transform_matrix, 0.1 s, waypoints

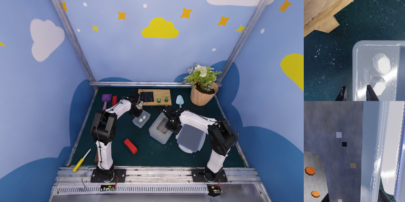R 280 -104 48, 9 -1 -100, -58 -82 -4, 51. L 411 153 54, 25 -18 -95, -57 -82 0, 22. Camera -121 65 880, 63 -2 -78, -1 -100 2
right matrix: 0.811 -0.578 0.092 0.280 -0.579 -0.815 -0.013 -0.104 0.083 -0.042 -0.996 0.048; gripper: 0.051
left matrix: 0.780 -0.574 0.249 0.411 -0.545 -0.819 -0.180 0.153 0.307 0.005 -0.952 0.054; gripper: 0.022

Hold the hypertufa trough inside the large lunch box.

right matrix: 0.810 -0.580 0.084 0.280 -0.582 -0.813 -0.008 -0.103 0.073 -0.043 -0.996 0.048; gripper: 0.050
left matrix: 0.785 -0.567 0.250 0.411 -0.539 -0.824 -0.175 0.153 0.305 0.002 -0.952 0.094; gripper: 0.023
